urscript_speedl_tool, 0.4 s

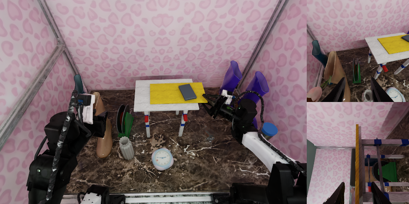R 230 592 503, -74 1 67, 0 100 -1, 44. L -205 476 345, 18 34 92, 98 0 -19, 44. Camera 892, -2 77 64, 100 2 0

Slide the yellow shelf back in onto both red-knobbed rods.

speedl(in_tool([0.000, -0.001, -0.001, 0.00, 0.01, 0.00]), a=5) # right
rq_move(225) # right
speedl(in_tool([0.000, 0.000, 0.000, 0.00, 0.00, 0.00]), a=5) # left
rq_move(135) # left
